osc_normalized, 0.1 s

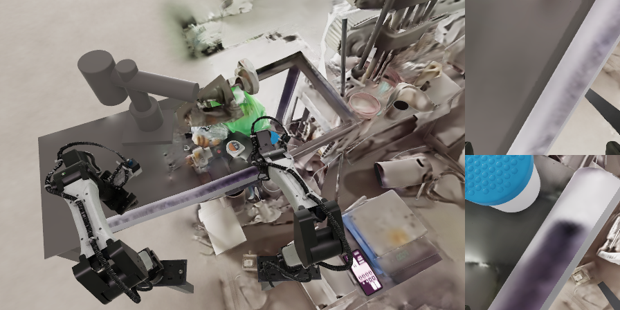R 342 -183 107, 46 -17 -87, -58 -80 -15, 94. L 215 296 171, 25 -19 -95, -67 -74 -3, 86. Camera -117 -37 967, 50 -1 -86, -4 -100 -1

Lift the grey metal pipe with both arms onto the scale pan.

[-0.027, 0.047, -0.024, 0.026, -0.008, -0.107, -1.00, -0.014, 0.006, -0.063, 0.006, 0.010, -0.088, -0.82]
